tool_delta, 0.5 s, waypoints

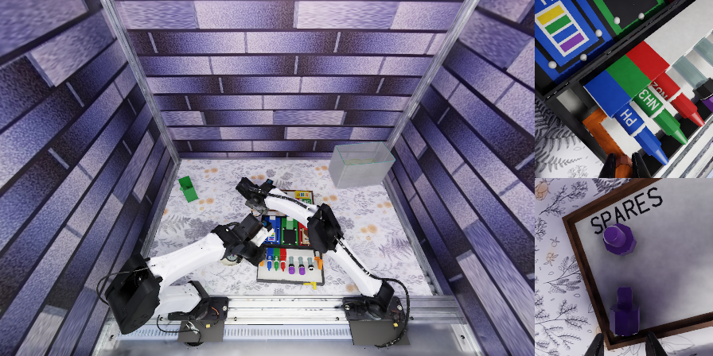R -38 848 552, -3 89 46, 89 23 -39, 30. L -20 803 296, 45 89 8, 72 -30 -62, 14. Camera 886, 0 76 65, 100 0 0

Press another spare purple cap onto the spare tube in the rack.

R502498515501500501501 L500501500500500499486
